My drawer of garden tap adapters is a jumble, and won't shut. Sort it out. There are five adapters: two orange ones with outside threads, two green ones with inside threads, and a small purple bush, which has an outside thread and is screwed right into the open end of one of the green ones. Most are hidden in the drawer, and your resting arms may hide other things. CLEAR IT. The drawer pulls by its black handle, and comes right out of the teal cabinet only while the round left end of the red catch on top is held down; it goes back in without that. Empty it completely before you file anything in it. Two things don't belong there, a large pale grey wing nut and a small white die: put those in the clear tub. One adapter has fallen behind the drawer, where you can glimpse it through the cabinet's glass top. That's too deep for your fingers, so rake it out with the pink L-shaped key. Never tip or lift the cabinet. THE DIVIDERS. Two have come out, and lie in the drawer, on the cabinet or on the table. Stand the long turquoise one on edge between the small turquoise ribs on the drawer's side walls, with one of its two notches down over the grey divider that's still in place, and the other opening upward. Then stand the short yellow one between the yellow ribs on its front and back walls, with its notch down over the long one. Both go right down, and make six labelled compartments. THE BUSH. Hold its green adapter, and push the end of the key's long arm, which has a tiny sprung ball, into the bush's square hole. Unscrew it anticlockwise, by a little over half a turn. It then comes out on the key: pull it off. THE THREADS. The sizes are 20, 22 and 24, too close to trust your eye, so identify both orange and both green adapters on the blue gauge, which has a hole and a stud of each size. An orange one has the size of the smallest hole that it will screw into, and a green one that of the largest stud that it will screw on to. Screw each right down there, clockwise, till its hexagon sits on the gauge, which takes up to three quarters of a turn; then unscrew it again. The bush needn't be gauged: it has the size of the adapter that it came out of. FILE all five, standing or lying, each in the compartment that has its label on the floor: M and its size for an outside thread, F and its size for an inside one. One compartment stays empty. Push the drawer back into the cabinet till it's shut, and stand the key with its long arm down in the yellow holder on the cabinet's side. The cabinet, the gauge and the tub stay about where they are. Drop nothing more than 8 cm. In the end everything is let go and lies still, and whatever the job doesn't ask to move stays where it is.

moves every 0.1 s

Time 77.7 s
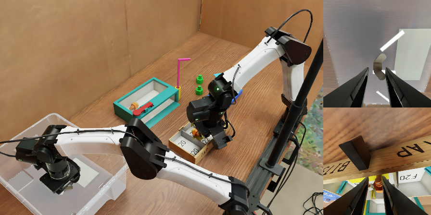C541 R540688421489597523415503447029 L420689365489599507559500580036

R489508502
R489506502
R489505501
R489505501
R492505502
